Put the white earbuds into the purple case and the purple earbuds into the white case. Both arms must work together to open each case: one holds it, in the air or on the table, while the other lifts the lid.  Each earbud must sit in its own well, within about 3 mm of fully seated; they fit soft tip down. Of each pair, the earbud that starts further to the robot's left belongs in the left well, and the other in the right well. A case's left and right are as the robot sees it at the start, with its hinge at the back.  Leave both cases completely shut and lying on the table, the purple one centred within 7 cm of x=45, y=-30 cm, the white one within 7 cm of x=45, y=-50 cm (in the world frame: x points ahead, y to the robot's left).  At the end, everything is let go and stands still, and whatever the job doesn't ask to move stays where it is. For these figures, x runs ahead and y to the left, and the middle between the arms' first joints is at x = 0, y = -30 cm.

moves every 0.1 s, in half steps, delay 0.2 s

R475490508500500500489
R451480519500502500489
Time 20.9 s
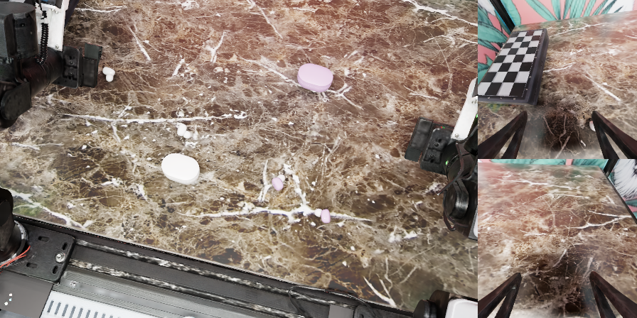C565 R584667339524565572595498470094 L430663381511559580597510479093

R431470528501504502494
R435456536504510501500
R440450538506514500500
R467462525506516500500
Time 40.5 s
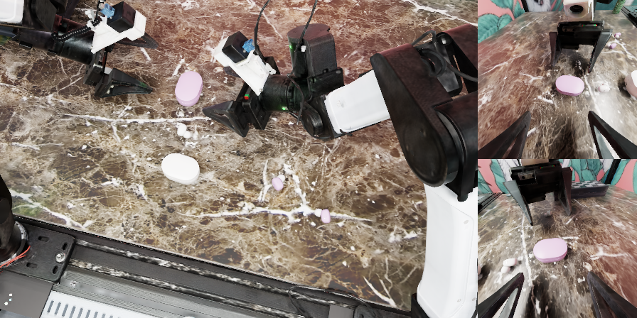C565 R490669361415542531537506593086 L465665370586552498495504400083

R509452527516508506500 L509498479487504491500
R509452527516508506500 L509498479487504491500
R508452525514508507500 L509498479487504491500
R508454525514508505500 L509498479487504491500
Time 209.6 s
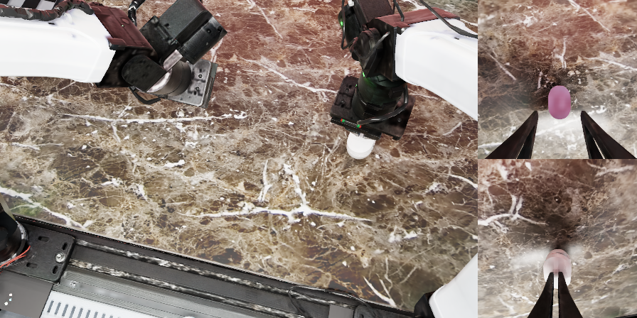C565 R548666339509599508591495458005 L480664362514587548596500472061

R505482495 L505530511
R503480497 L503534510497498503500
R503478497 L502536508
R503478497 L500534506
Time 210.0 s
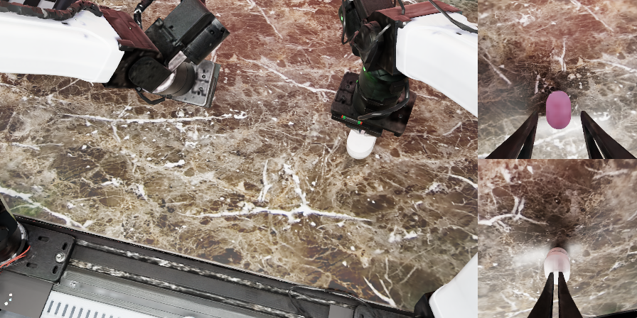C565 R548664339509599507591495458005 L481666364514586548596500472061

R503480495 L500532506
R503484495 L499526504
R503486495 L499524502
R503488497 L497520503
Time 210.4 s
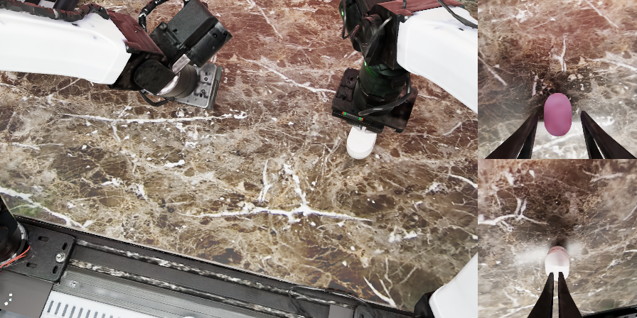C565 R548662339509599506591494458005 L481669364514587548596500473061

R501488498 L497520503
R502488499 L496520501
R502488499 L496520501
R500488500 L496520501
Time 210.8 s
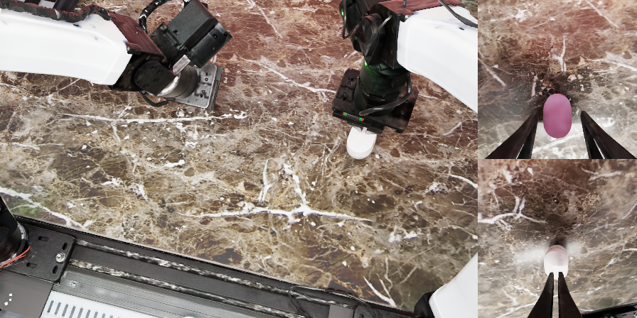C565 R548662339509599505591494458005 L481669364514587548596500473061

R501488502 L496520501
R501488502 L496520501
R502488501 L496518501
R502490499 L498510501
R502490499
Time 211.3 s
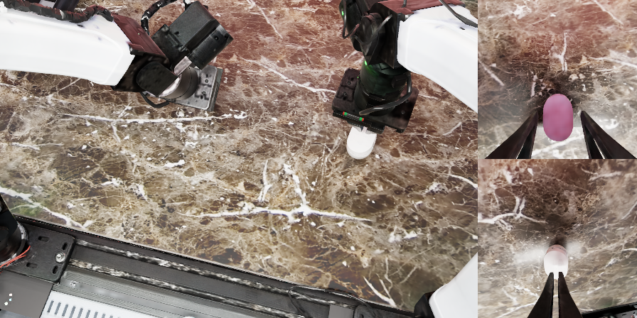C565 R548662339509599506591494458005 L481671364513587547596501473061

R502490499
R502490499
R502490499
R502490499
R500490500
R500492500
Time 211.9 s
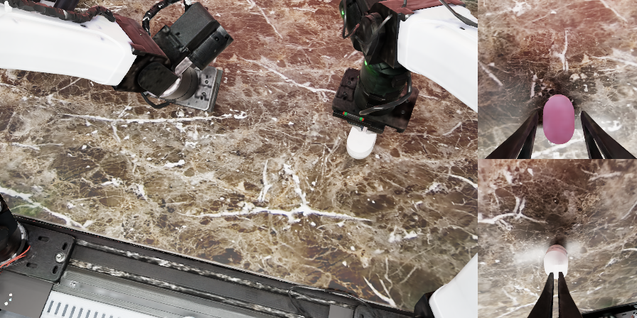C565 R548662339509599506591494458005 L481671364513587547596501473061

hold
hold
hold
L500500500500500500475
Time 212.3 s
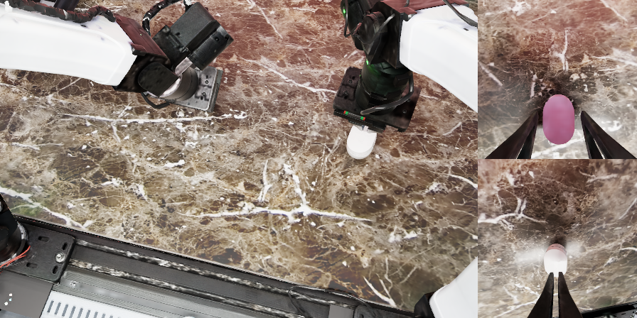C565 R548661339509599506591494458005 L481671364513587547596501473061

L500500500500500500475
L500500500500500500485
hold
hold
